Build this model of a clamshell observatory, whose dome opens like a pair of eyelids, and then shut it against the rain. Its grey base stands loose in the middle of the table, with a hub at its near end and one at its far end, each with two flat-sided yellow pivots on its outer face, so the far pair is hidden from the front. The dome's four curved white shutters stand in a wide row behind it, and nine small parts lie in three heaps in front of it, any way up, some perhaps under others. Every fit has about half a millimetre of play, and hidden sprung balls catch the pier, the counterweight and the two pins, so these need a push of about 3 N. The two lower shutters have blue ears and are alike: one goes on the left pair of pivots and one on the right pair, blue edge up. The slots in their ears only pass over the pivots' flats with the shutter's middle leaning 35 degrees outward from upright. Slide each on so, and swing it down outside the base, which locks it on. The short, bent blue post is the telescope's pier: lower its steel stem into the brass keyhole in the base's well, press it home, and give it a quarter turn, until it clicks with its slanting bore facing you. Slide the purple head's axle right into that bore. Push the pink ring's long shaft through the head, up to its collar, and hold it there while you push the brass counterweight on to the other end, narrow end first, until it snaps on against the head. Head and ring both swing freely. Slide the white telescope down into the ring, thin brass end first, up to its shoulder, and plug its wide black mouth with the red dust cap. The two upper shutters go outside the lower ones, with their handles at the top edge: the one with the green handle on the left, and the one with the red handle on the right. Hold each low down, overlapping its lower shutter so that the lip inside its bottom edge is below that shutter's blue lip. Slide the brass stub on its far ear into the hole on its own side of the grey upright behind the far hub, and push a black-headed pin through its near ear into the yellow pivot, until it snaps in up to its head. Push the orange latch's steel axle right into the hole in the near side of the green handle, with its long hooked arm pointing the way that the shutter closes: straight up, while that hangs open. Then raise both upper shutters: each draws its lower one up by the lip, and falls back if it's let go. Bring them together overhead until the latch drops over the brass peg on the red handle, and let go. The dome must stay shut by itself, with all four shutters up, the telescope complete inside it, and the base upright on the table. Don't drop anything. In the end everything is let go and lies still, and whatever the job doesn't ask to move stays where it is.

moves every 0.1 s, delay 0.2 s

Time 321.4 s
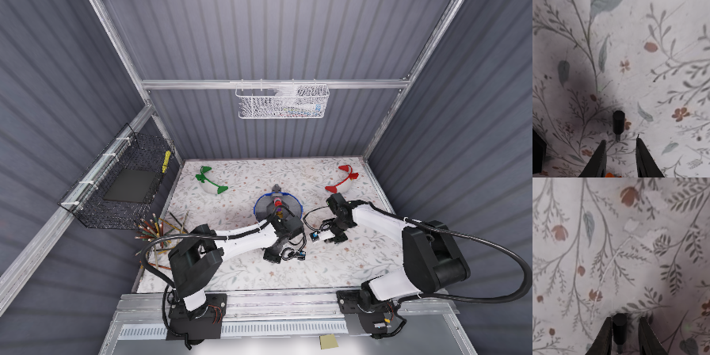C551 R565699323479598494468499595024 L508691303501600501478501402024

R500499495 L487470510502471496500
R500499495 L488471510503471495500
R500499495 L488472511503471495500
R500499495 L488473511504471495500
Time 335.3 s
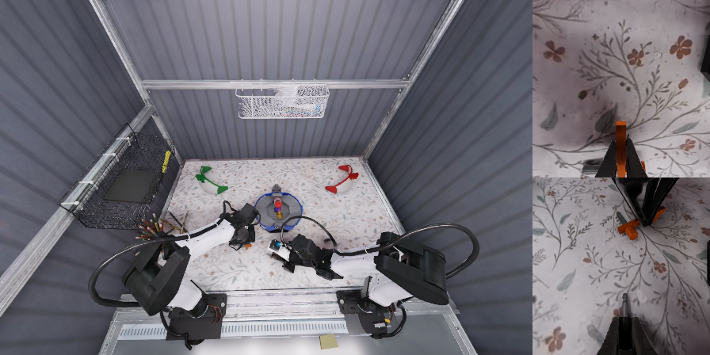C551 R506697306423559525531500595012 L478697322508598520599489513007

R514464508501505500490 L499460479501499500495
R518455516503510504490 L500465471
R522453521504513505490 L498476465
R520460520504512504490 L494488468500497502495
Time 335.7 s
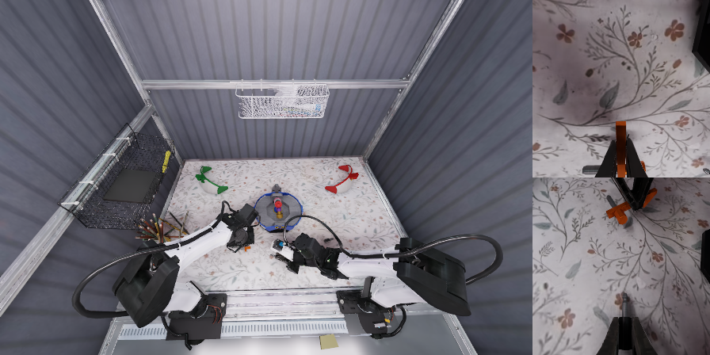C551 R511693305426563524532501595012 L478691317508598519599489512007

R523463520503514503490 L490504469499497503495
R526464521503515503490 L489513473500497504495
R525461521504515504490 L491515478501497503495
R526456523505516505490 L495515488503497501495
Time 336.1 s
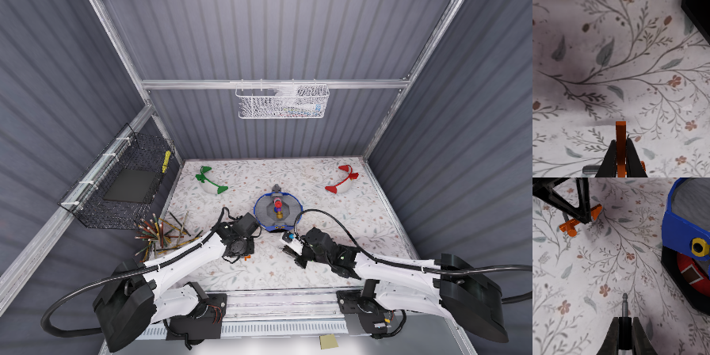C551 R519684309428561532542501591012 L478688306509598518599489511007

R525457522505516505490 L499514498505497499495
R524456523506516505490 L501515502505497499495
R515460519506512505490 L502509505505498499495
R512462518506511505490 L503502507505498499495
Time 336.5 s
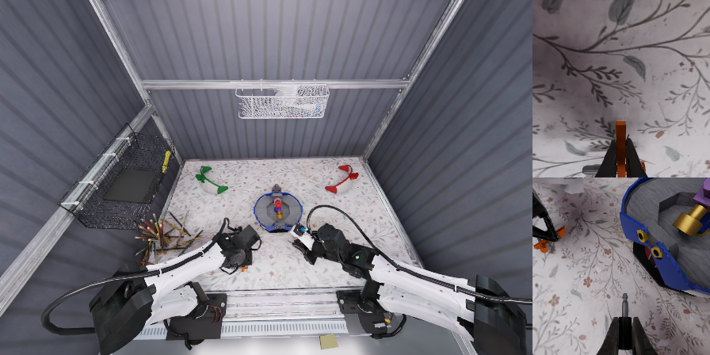C551 R528678313433561542554502584012 L476695299506599516599492512007

R510464517506510505490 L502500507504499499495
R510462518507510505490 L500500505503499500495
R509460518508509506490 L499500504503499501495
R507461517508508506490 L499500504
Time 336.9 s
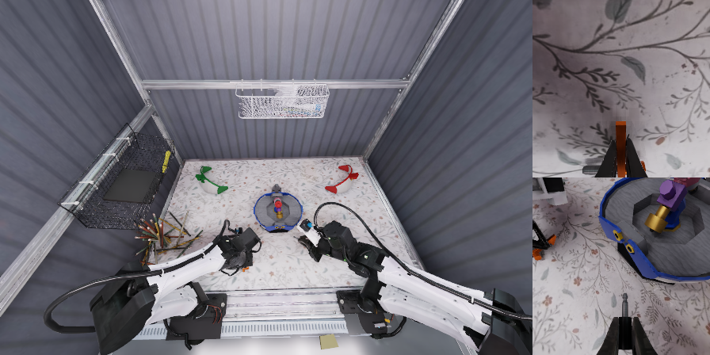C551 R533674315437562547561502579012 L476697299508598518599490512007

R506463515508508506490 L499500504
R504464514508507506490 L499500504
R504463515509507506490 L498500503
R504462516509507506490 L498500503
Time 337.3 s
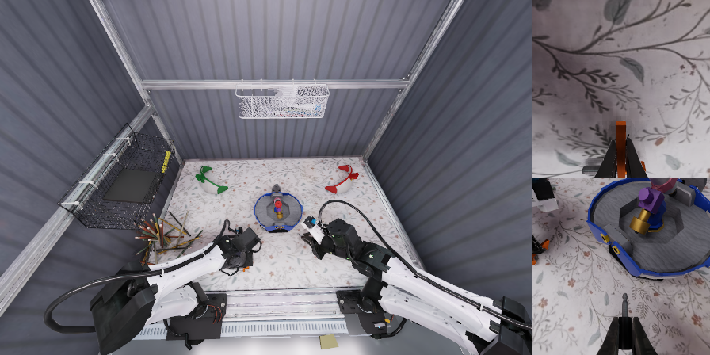C551 R536672316439562550565502576012 L477697300508598518599490512007

R503463515509507506490 L498500503
R501464514509505507490 L498500503
R500466513509505507490 L498500503
R499467512509504506490 L498500502
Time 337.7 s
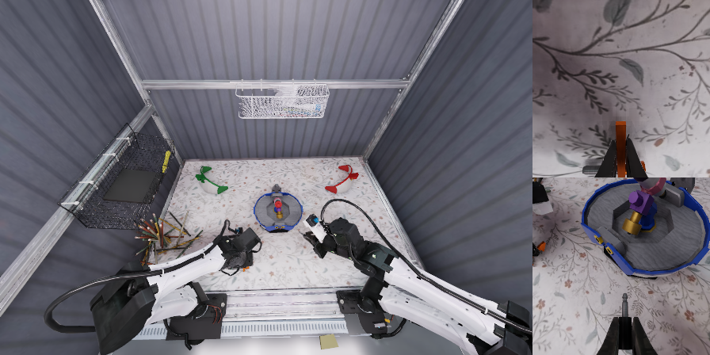C551 R538670317441562552567502574012 L477697300508598519599490512007

R498468511509503506490 L498500502
R497468511509503506490 L498500502
R497467512509503506490 L498500501
R497467512509503507490 L498500501
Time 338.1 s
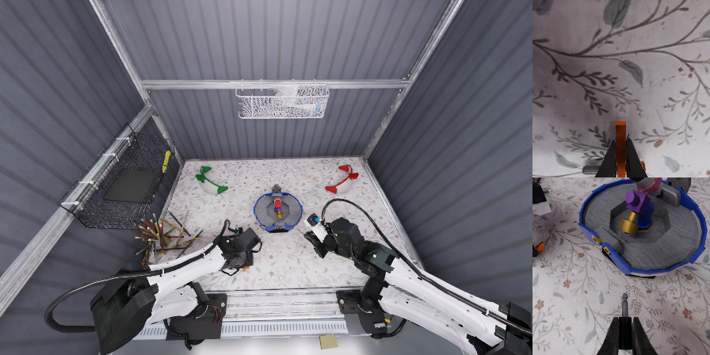C551 R538670318441562553568502573012 L477697300508598519599490513007

R497467512509503507490 L498500501
R497467512509503507490 L498500501
R496467511509503507490 L498500501
R496467511509503507490 L498500501
R497470510508503506490 L498500501
R497475509507503505490
R497477509507502504490
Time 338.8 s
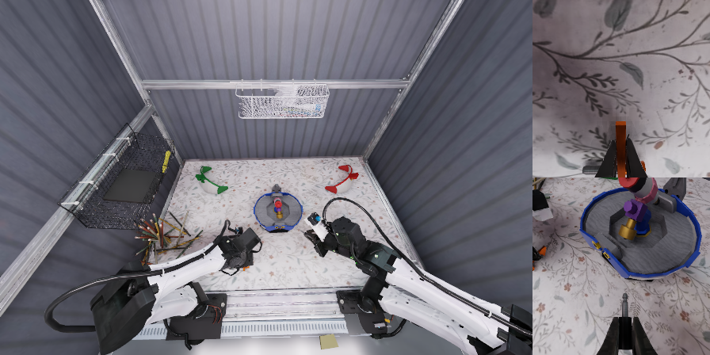C551 R538668318441560554568502573012 L477697301507598520599490513007

R497477509507502504490
R497477509507502504490
R497477508507502504490
R497478508507502504490
R497478508507502504490
R498478509506502505490
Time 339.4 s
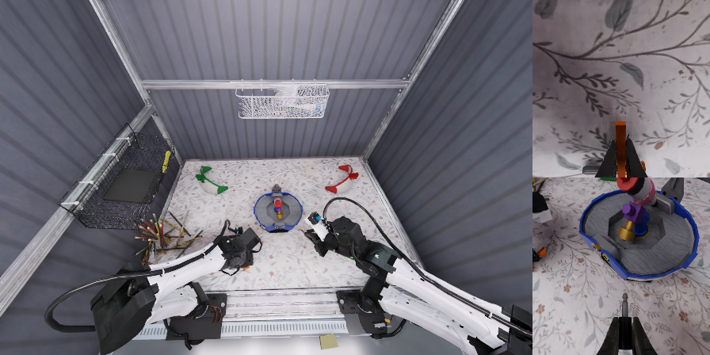C551 R538668318441560555569501573012 L477697301507598520599490513007

R498478509506502505490
R497478508506502505490
R496478507506501505490
R496478507506501505490
R496478507506501505490
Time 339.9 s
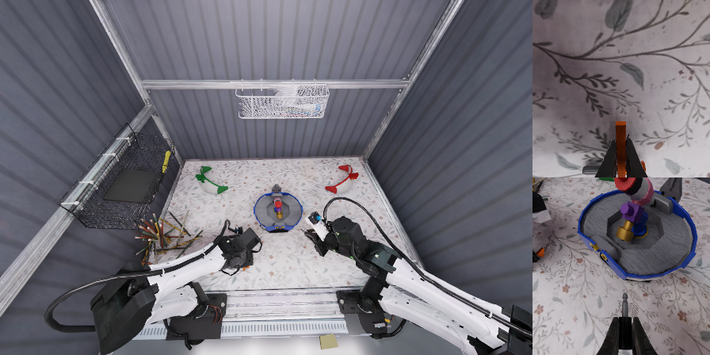C551 R539668319441560555569501572012 L477697301507598520599490513007

R496478507506501505490 L499500499500500500514
R496478507506501505490 L499500499500500500514
R496479506506501504490 L499500499500500500511
R497484505505501503490
R499491504503501502490 L502498500
R500496503 L502498499
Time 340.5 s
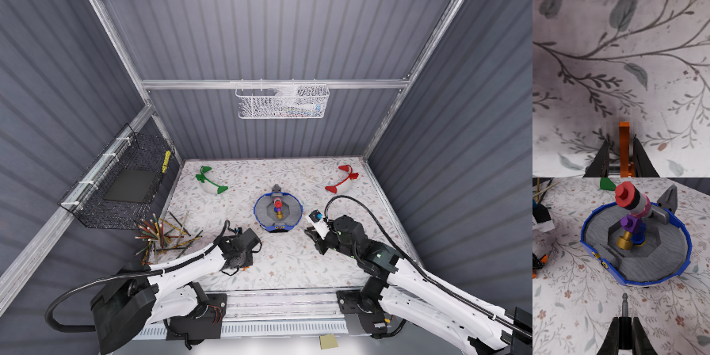C551 R538664320440556557569501572012 L476697301506598520599491513019

R500497502 L502499499
R499497502 L502498500
R499497502 L502498500
R499497502 L502498500
R498490505504501502490 L501488499
R497482508507501503490 L500479498
R498483507506501503490 L501470499501501497500
R498487506505501502490 L503465500502503496500
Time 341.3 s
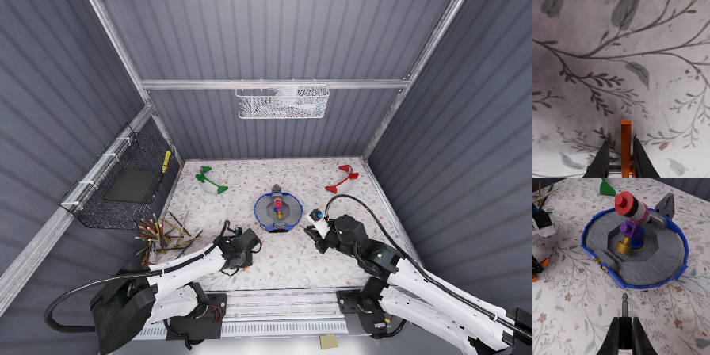C551 R538662320439554558569501572012 L475696300505598520599492513019

R500495502503501501490 L504466502504507494500
R501500501501501500490 L503468502506511493500
R501504500500500499490 L504470504509515492500
R502507499499500498490 L506470506511517490500
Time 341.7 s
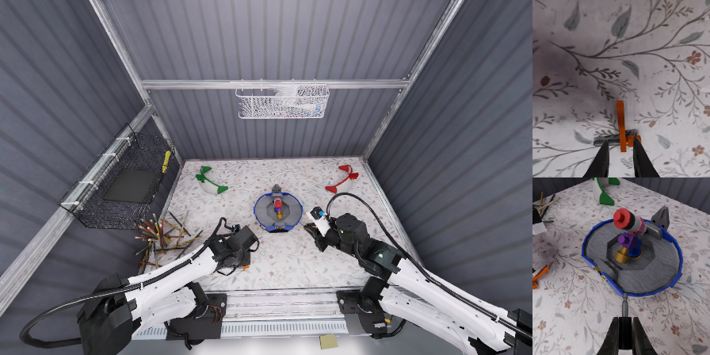C551 R537659321439551560570500571012 L475688300509597523599488510019

R502509497498500498490 L509470508512519490517
R502512496497500497490 L510471509514520490517
R502512496497500497490 L510472508515521491510
R502512497497500497490 L511472509516522491500
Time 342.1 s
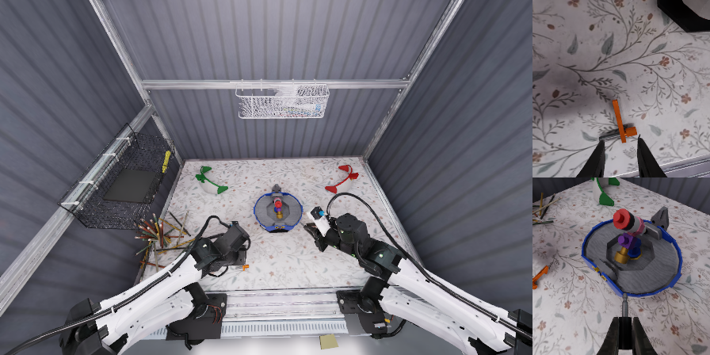C551 R537659322439551560570500571012 L474680301519593533598481495031

R503512497497500497490 L512473510518521492500
R503512497497500497490 L512474510519521492500
R503512497497500497490 L513473510520521493500
R502512496497500497490 L513470512522520493500
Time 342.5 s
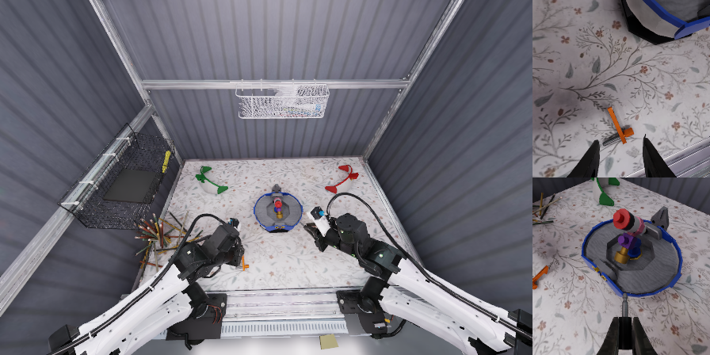C551 R537659322439551560570500571012 L474673303531586541595478476036

R502512496497500497490 L515469512523520494500
R502511497497500497490 L514469513524519494500
R502511497498500498490 L513475511518515495500
R502511498498500498490 L513474511518513495500
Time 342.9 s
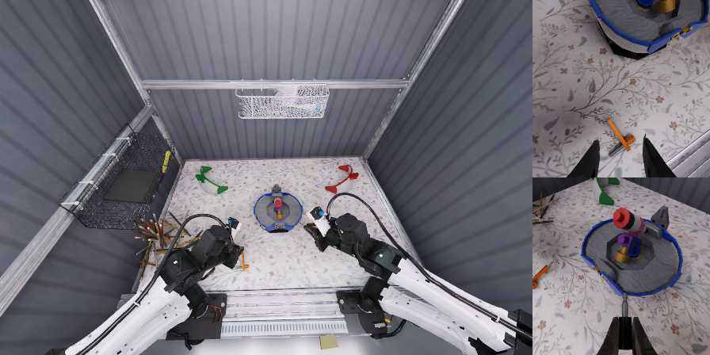C551 R537659321439551560570500571012 L474666304540576551589482458036

R502510497498500498490 L514474510518513495500
R502510497498500498490 L513473510519512494500
R502510497498500498490 L512475509516510494500
R502510498498500498490 L512476509515509494500
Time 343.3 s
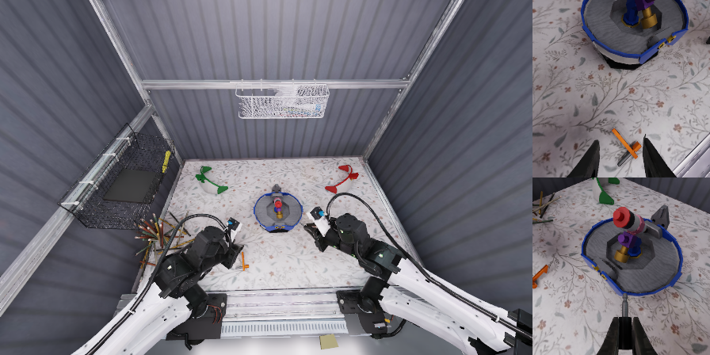C551 R537660321439552560570500571012 L475663305545570556584488447036

R502510497498500498490 L513475509515509495500
R502510497498500498490 L512474509516509495500
R502510498498500498490 L512473509516509494500
R502510498498500498490 L511475509515508494500
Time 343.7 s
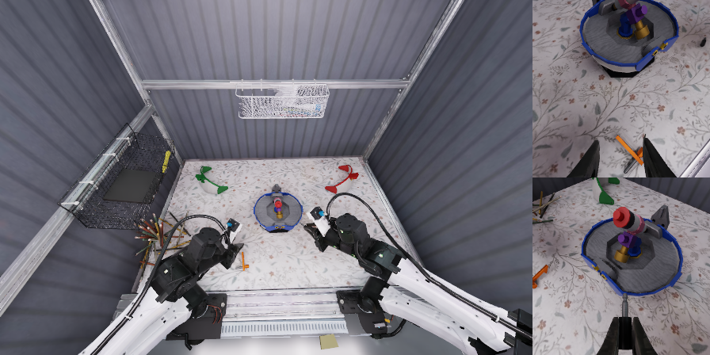C551 R537660321439552560570500571012 L475661306548565559581494441036

R502510497498500498490 L511477508512507494500
R502510497498500498490 L511479507510506494500
R502510498498500498490 L511480506509505494500
R502510498498500498490 L511481506508504494500
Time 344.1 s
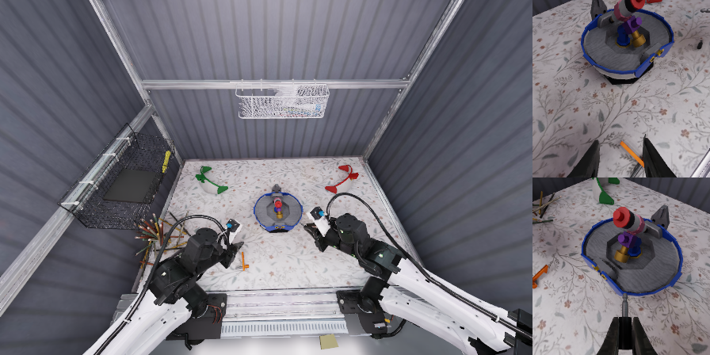C551 R537660321439552560570500571012 L475659307550561561578498438036

R502510498498500498490 L511481505508504494500
R502510497498500498490 L511481505508504494500
R502510497498500498490 L510481506508504494500
R502509498 L510481506508504494500
R502508498 L510481506508504494500
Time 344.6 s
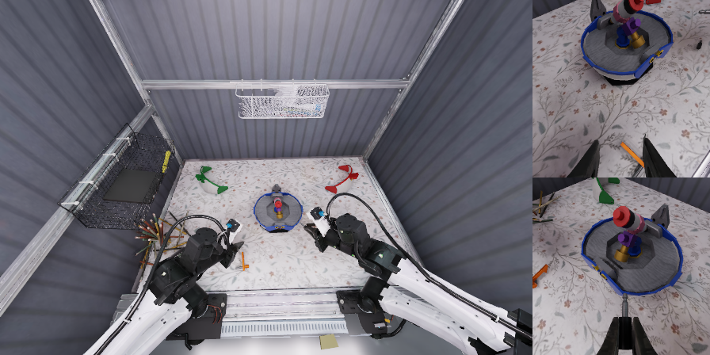C551 R537660321439552560570500571012 L475659307550561561578499437036

R502508498 L511481505507504493500
R502508498 L510482505507504493500
R502508498 L510481505507504493500
R502507498 L510482505507503493500
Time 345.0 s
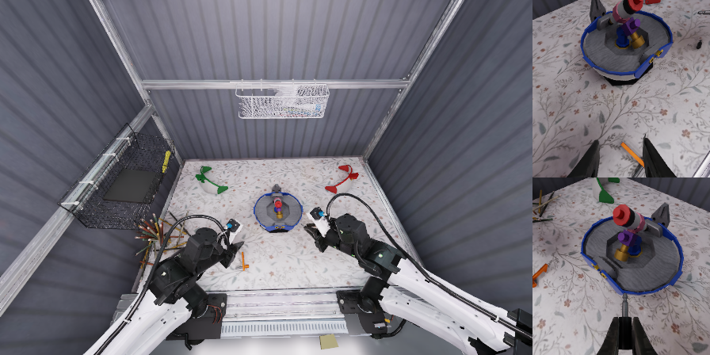C551 R537660321439552560570500571012 L475659307550561561578499437036

R501506498 L510481505507503494500
R501503499 L510482505507503494500
R501502499 L510482506507503494500
R501502499 L510481506507503493500
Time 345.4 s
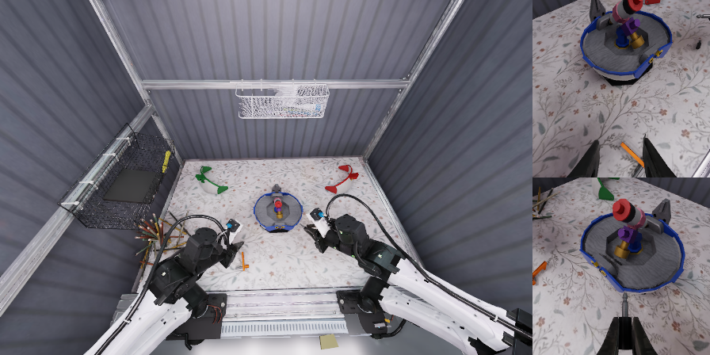C551 R538662321440553559570500571012 L475659307551561561578499437036

R501502499 L510481506507503493500
R501502499 L510482506507503494500
R501502500 L510482505507503494500
R501502500 L510482505507503494500
L510482506507503494500
L510481506507503493500
L510481506507503493500
L510482506507503494500
L510482505507503494500
L510481505507503494500
L507486515506497490500
L504491523504490487500
L500494531503485484500
L497493535503482482500
L495490538504481481500
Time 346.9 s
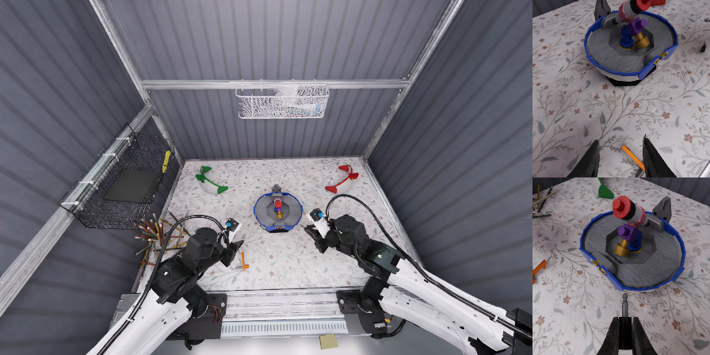C551 R538662321440554559570500571012 L475661309549560563581496441036

L495487539505480480500
L493486540506480480500
L492485542507480481500
L488484543508480481500
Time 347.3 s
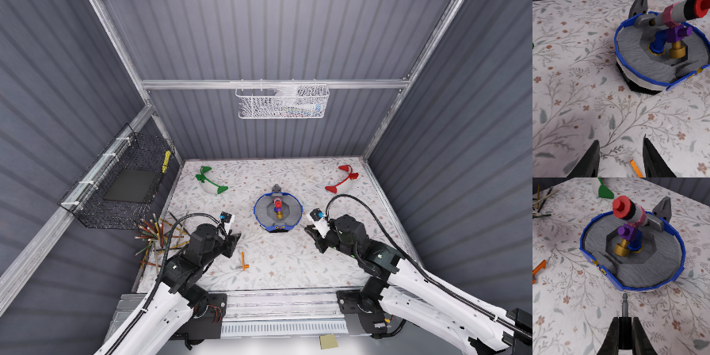C551 R538662321440554559570500571012 L470666317541559570591484461036

L487483544509480481500
L484482545510479481500
L483481546510480482500
L481480548511480482500
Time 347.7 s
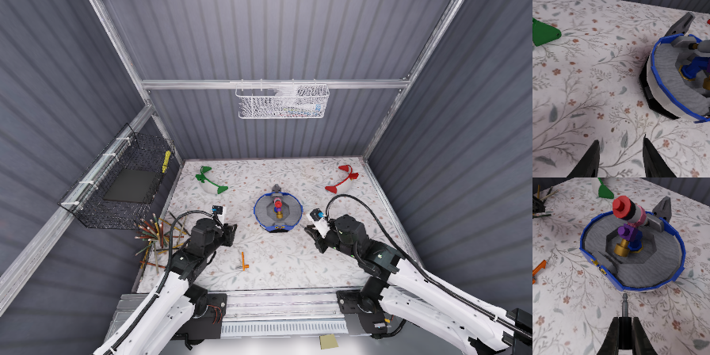C551 R538662321440554559570500571012 L464670327530557576594472483036

L478479549512480482500
L477477549514480483500
L475476549515481484500
L483471541516486487500
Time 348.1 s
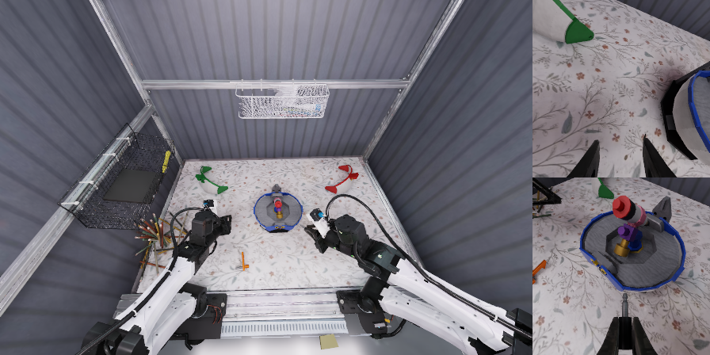C551 R538662321440554559570500571012 L456674338519557580592460507036

L481469542516487488500
L479467545517486488500
L479467544516487489500
L477465546517487490500
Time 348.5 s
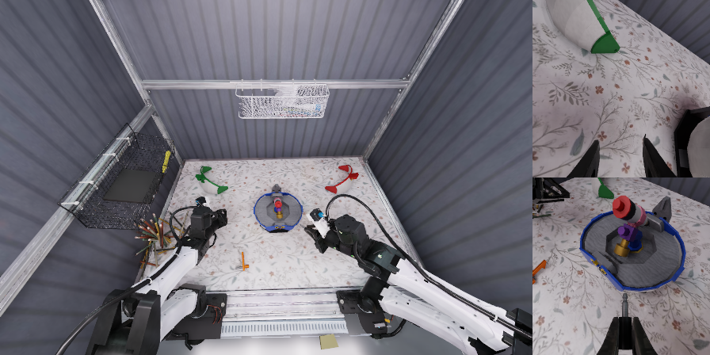C551 R538662321440554559570500571012 L448677346509555583585452523036

L475463548517487490500
L474464548517487491500
L472466547516487491500
L470467547516488491500
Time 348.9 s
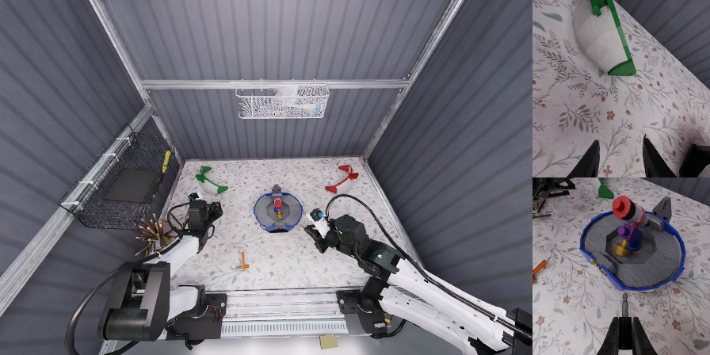C551 R538662321440554559570500571012 L440678355500552585576444534036

L469468546516488492500
L468468547516488492500
L469469545516489493500
L469468544516490494500
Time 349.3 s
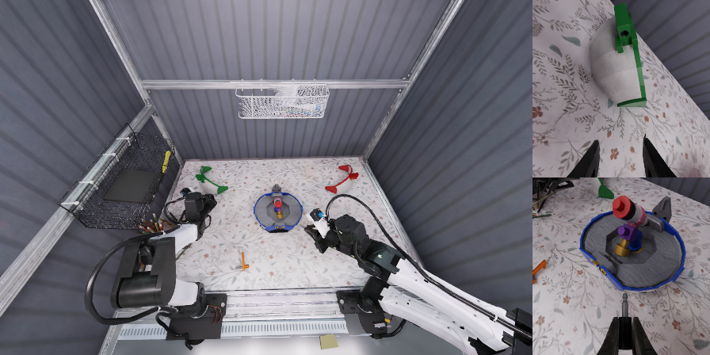C551 R538662321440554559570500571012 L431677364492550586567439542036

L477469535515493496500
L480469531514494497500
L483470528513495497500
L482471529513496498500
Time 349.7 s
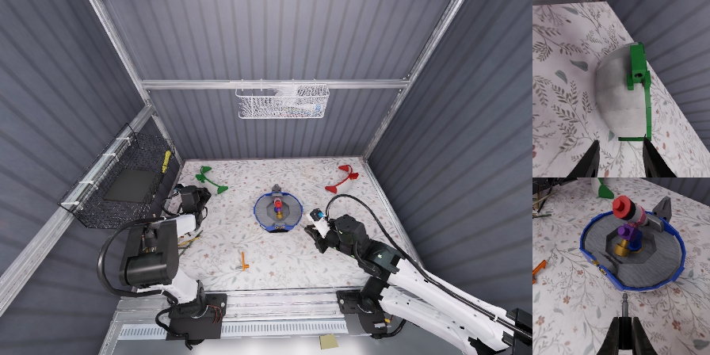C551 R538662321440554559570500571012 L422677373485548587557433547036

L483473526512496498500
L486474523512497499500
L488473522512498500500
L489473522512498500500
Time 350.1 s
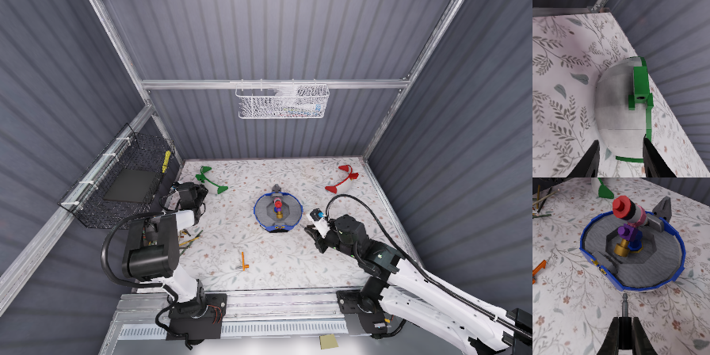C551 R538662321440554559570500571012 L417676377482547587552430549036

L488473522512498500500
L488473521512498500500
L489473520511498500500
L492473518511499501500
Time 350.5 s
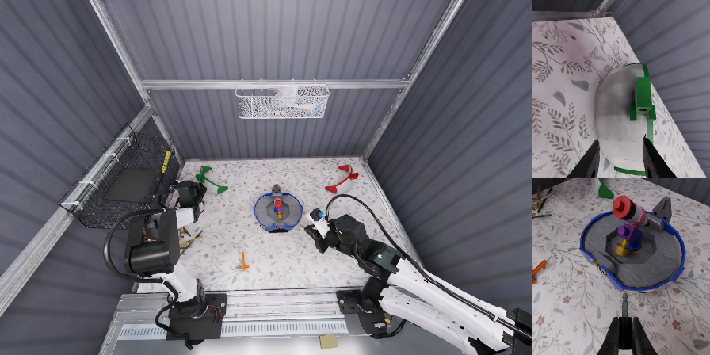C551 R538662321440554559570500571012 L415676379480546586550429550036

L494473516511500501500
L495475514510500501500
L495476514510500502500
L496476514510501502500
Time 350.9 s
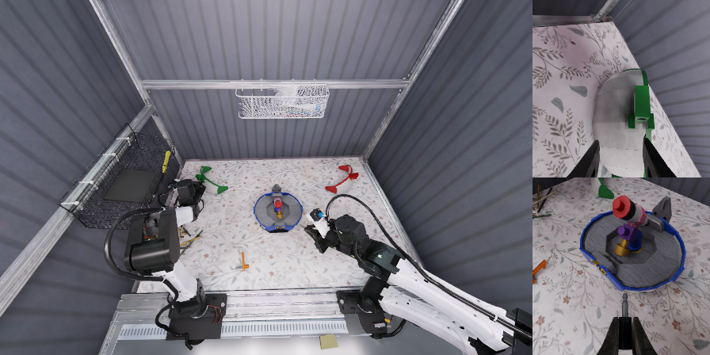C551 R538662321440554559570500571012 L413676381479545587548428550036

L496476514510501502500
L496476514510501502500
L496476514510501502500
L496476514510501502500
L497477513509501502500
L499482510508501501500
L501489506505501501500
L501494503503501500500
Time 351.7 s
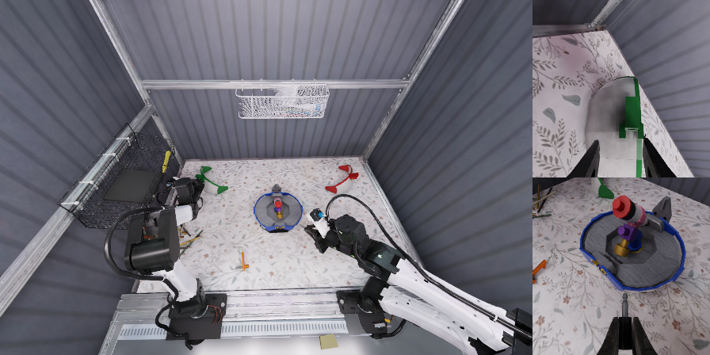C551 R538662321440554559570500571012 L412672383478541589549426546036

L501495503
L501495502
L501496502
L502496503
L502496502
L501496502
L501495502
L501495502
L502496502
L502495503
L502495502
L501495502
L500499510
L499502518
L498504523
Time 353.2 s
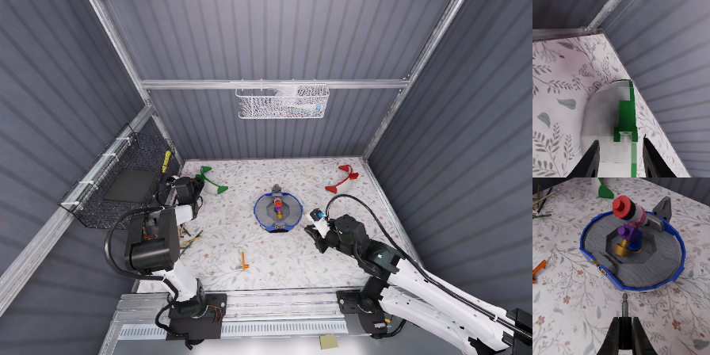C551 R538662321440554559570500571012 L412671384478539589549425545036

L498503522
L499499516
L499497514
L500497512
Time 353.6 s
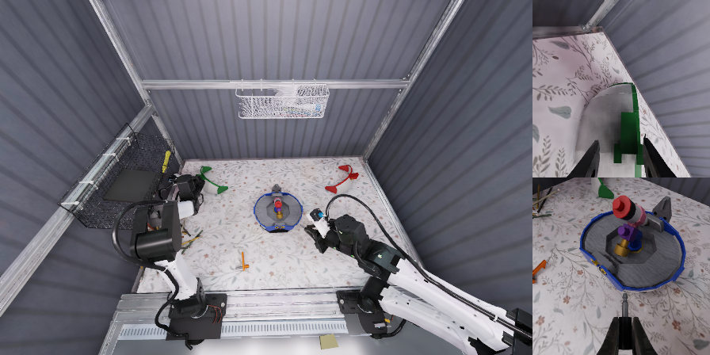C551 R538662321440554559570500571012 L411674389478540589549426546036

L500497510
L500498509
L500498509
L500497509
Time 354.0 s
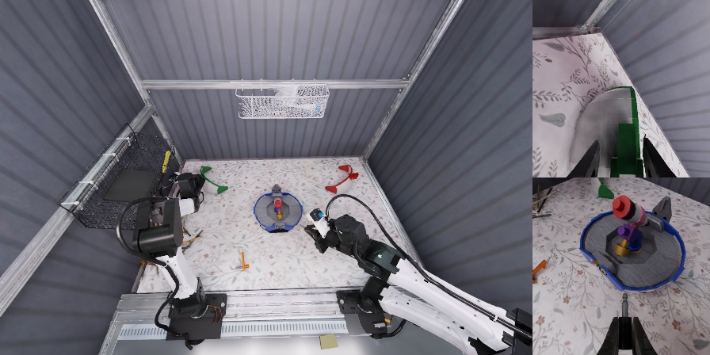C551 R538662321440554559570500571012 L410675392478539589549425545036

L500498509
L500498510
L500498509
L501497506
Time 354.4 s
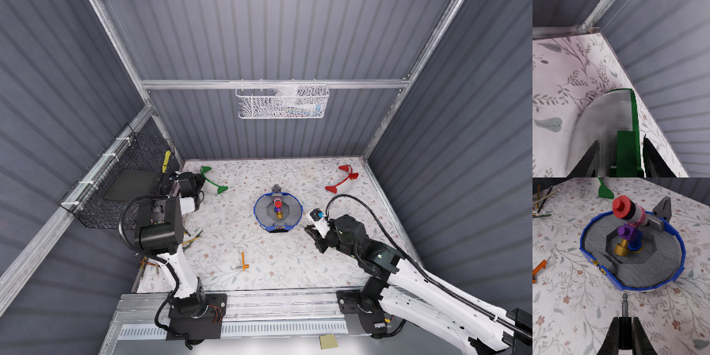C551 R538662321440554559570500571012 L409675395478539589549425545036

L502496503
L502495503
L502496503
L502496503
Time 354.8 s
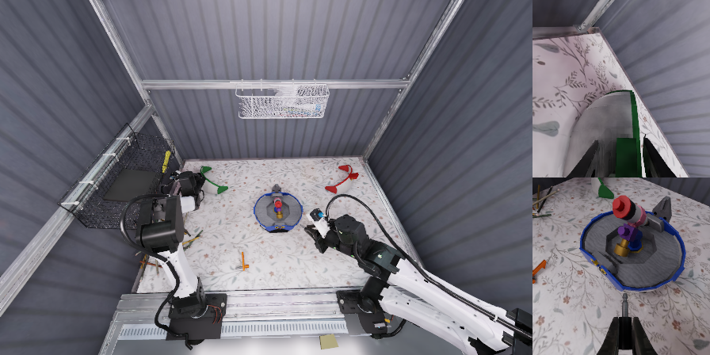C551 R538662321440554559570500571012 L409676396478539589549425545036

L502495503
L502495503
L502495503
L502495503
L502496503
L502496502
L502497502
L502498501
L502498501
L502498501
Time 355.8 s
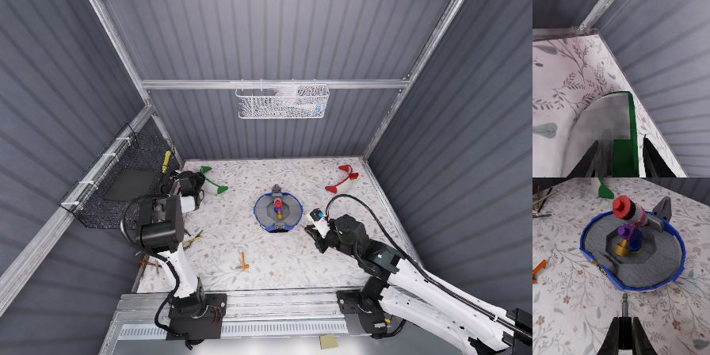C551 R538662321440554559570500571012 L409675396478538590549425544036

L502498501
L502498501
L502499501
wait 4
L501500500500500500471
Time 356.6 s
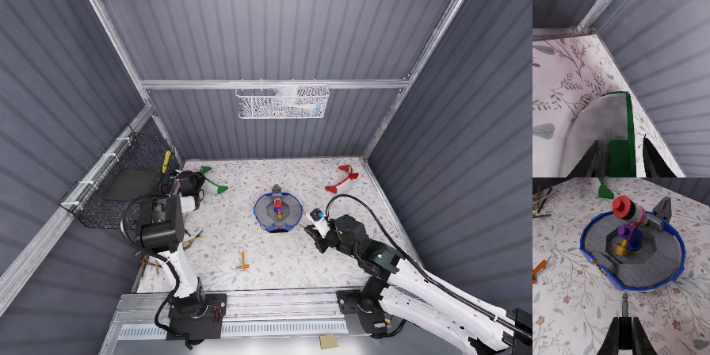C551 R538662321440554559570500571012 L409675396478537590549424543036

L501501500500500500471
L500501500500500500485
L500501500500500500493
L500501500500500500492
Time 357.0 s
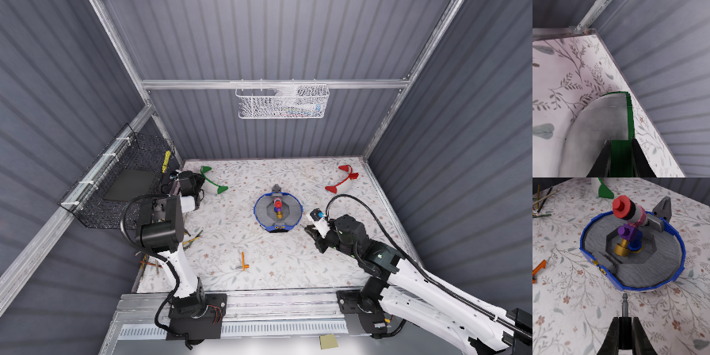C551 R538662321440554559570500571012 L409675396478537590549424543016

L500501500500500501492
hold
hold
hold
